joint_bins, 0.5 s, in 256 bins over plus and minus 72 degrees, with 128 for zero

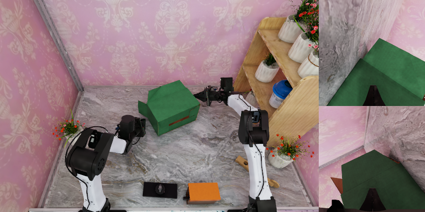R joints 2 150 124 -16 -64 74, 601 -132 85, 29 90 -31, -46 -15 -87, 0. L joints -16 108 42 42 6 -109, 450 155 61, 83 -36 -42, 51 19 84, 0. Camera -117 69 891, 62 0 -78, 0 -100 0

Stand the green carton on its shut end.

129 126 125 131 129 129 0 127 129 129 127 127 128 0
